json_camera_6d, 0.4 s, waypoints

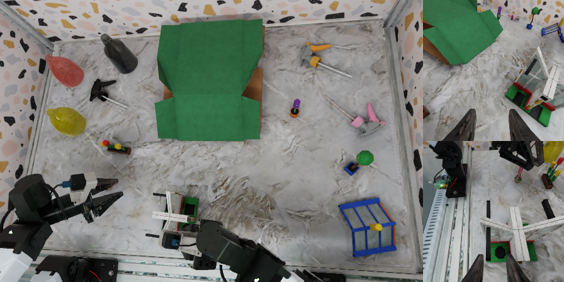R -68 227 693, -72 5 69, 16 -96 24, 27. L -246 122 761, 88 -31 36, 46 77 -45, 36. Camera 844, -17 -27 -95
{"right": {"position": [-0.068, 0.227, 0.693], "rotation": [-0.671, -0.282, -0.686, 0.160, -0.958, 0.238], "gripper": 0.027}, "left": {"position": [-0.246, 0.122, 0.761], "rotation": [0.138, -0.565, -0.813, 0.455, 0.766, -0.455], "gripper": 0.036}}

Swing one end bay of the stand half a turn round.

{"right": {"position": [-0.069, 0.234, 0.692], "rotation": [-0.666, -0.270, -0.695, 0.134, -0.960, 0.245], "gripper": 0.027}, "left": {"position": [-0.195, 0.168, 0.752], "rotation": [0.334, -0.291, -0.897, 0.034, 0.954, -0.297], "gripper": 0.036}}
